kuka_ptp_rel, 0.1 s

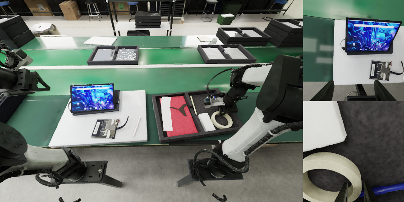R joints -24 100 60 -50 1 -105, 267 -399 38, -1 -1 -100, 99 -14 0, 24. L joints 40 77 85 -82 21 30, 236 400 265, 44 -10 -89, 8 -99 15, 59. Camera -85 -16 588, 62 -1 -78, -2 -100 0

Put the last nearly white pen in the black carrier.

R: PTP_REL {A1 0.08, A2 -0.12, A3 0.61, A4 -0.71, A5 0.00, A6 0.09}
R: GRIP(29.8)
L: GRIP(59.8)
